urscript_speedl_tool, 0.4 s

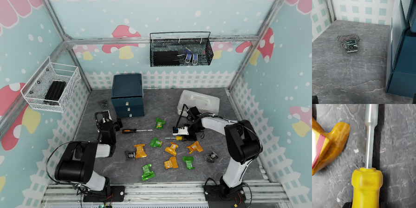R 171 864 418, -40 92 -3, -4 1 100, 25. L -286 780 505, -27 28 92, 96 1 28, 92. Camera 883, 0 78 63, 100 0 0

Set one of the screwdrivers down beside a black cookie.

speedl(in_tool([0.001, 0.004, -0.012, -0.01, -0.01, 0.00]), a=5) # right
rq_move(255) # right
speedl(in_tool([0.000, 0.000, 0.000, 0.00, 0.00, 0.00]), a=5) # left
rq_move(0) # left
